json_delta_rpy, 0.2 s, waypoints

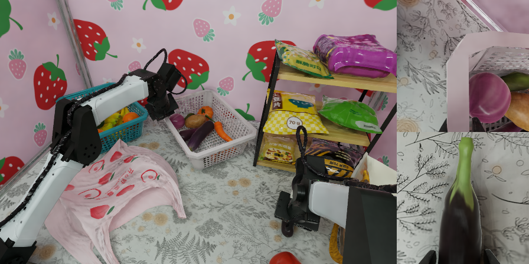R 305 -303 21, 42 0 -91, -18 -98 -8, 44. L 584 148 95, 53 14 -83, 60 -76 26, 18. Camera -106 -143 615, 75 18 -63, 23 -97 0

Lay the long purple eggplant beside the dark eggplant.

{"right": {"position": {"x": 25.5, "y": 67.5, "z": 120.0}, "rotation": {"roll": 2.3, "pitch": -4.4, "yaw": -2.2}, "grip": 0.49}, "left": {"position": {"x": -0.2, "y": 0.1, "z": 0.1}, "rotation": {"roll": -0.2, "pitch": -0.3, "yaw": -0.1}, "grip": 0.13}}
